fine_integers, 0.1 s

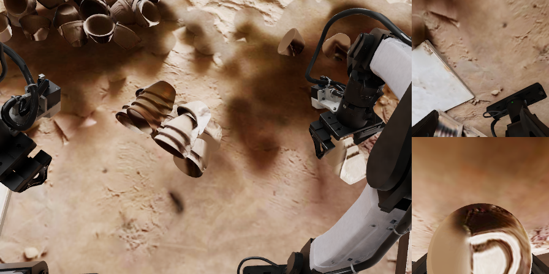R 262 -353 42, -28 -9 -96, 33 -95 0, 90. L 194 236 169, 0 0 -100, -59 -81 0, 90. Camera 7 -12 681, 40 -8 -91, -5 -100 7
26196,-35270,4163,30201,5055,-4588,9026,19388,23625,16922,29859,-9693,-64,8972

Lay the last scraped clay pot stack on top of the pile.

25457,-35635,3853,30075,5445,-4864,9046,19409,23620,16928,29862,-9699,-45,9080
